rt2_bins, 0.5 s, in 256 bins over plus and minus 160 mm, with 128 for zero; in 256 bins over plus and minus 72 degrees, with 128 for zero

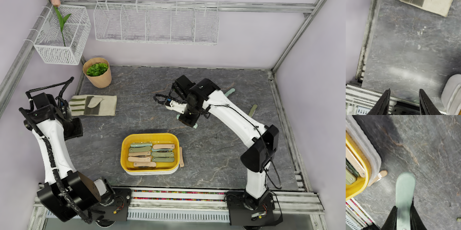R 288 -26 192, 8 9 -99, 89 -46 3, 19. L 215 427 192, 23 8 -97, 31 -95 0, 40. Camera -96 43 936, 48 -1 -88, 2 -100 2

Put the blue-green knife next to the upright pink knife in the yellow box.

0 82 193 91 128 127 167 244 128 128 128 128 128 128 147
